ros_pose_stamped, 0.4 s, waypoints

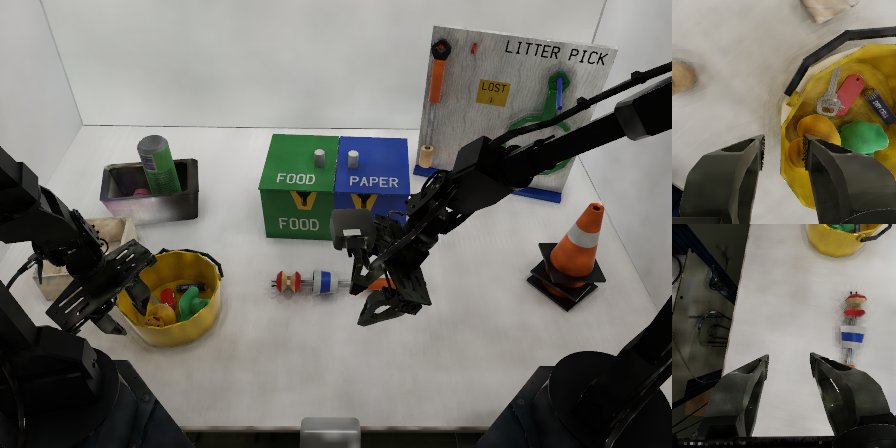R 181 -35 112, -9 50 -86, 99 16 -1, 47. L 193 307 57, 11 -9 -99, 77 -62 14, 30. Camera -257 -6 697, 72 1 -70, 1 -100 0
right_pose: {position: {x: 0.1814, y: -0.0351, z: 0.1124}, orientation: {x: -0.627, y: -0.734, z: -0.166, w: 0.202}}
right_gripper: {position: 0.0471}
left_pose: {position: {x: 0.1934, y: 0.3070, z: 0.0574}, orientation: {x: 0.899, y: 0.432, z: 0.033, w: 0.064}}
left_gripper: {position: 0.0304}

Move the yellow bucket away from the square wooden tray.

right_pose: {position: {x: 0.1815, y: -0.0351, z: 0.1124}, orientation: {x: -0.627, y: -0.734, z: -0.167, w: 0.202}}
right_gripper: {position: 0.0476}
left_pose: {position: {x: 0.1932, y: 0.3069, z: 0.0562}, orientation: {x: 0.899, y: 0.432, z: 0.033, w: 0.064}}
left_gripper: {position: 0.0262}
